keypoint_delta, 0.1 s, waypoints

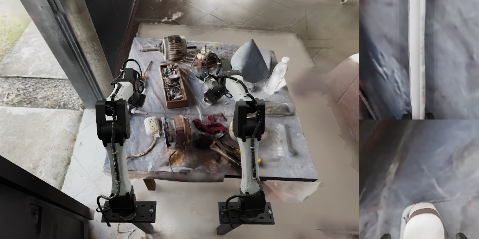R 148 859 706, -34 89 30, 68 1 73, 55. L -229 870 673, -2 94 33, 96 11 -26, 14. Camera 884, -1 83 55, 100 1 0

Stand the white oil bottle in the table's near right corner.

R501500499528501531471500469 L498504500522503490482500501
